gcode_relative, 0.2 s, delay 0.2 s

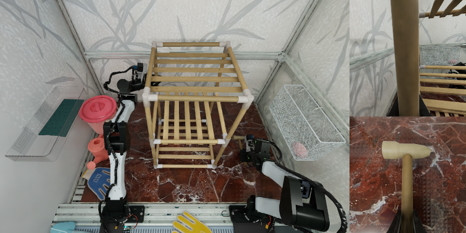R 304 -337 42, 65 3 -76, 0 -100 -4, 15. L 558 134 368, 16 -97 18, -99 -17 -1, 16. Camera -120 64 893, 63 -1 -78, 0 -100 1

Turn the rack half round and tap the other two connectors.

T1 G91 G1 X-0.1 Y-0.2 Z0.3 A0.0 B0.0 C0.0 S0.0
T2 G91 G1 X0.0 Y0.0 Z0.0 A0.0 B0.0 C0.0 S0.0
